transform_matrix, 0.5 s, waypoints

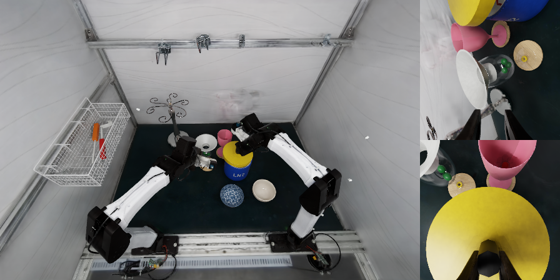R 361 -87 215, 33 28 -90, 52 -85 -7, 24. L 334 114 229, 68 -32 -66, -59 28 -75, 27. Camera -131 64 888, 64 -1 -77, -2 -100 0
right matrix: 0.786 0.519 0.334 0.361 0.445 -0.852 0.277 -0.087 0.429 -0.069 -0.901 0.215; gripper: 0.024
left matrix: -0.428 -0.592 0.684 0.334 -0.904 0.283 -0.320 0.114 -0.004 -0.755 -0.656 0.229; gripper: 0.027

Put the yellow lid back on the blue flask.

right matrix: 0.779 0.505 0.372 0.371 0.454 -0.863 0.220 -0.100 0.433 -0.002 -0.902 0.208; gripper: 0.013
left matrix: -0.421 -0.586 0.692 0.334 -0.907 0.278 -0.317 0.116 -0.006 -0.761 -0.649 0.234; gripper: 0.028
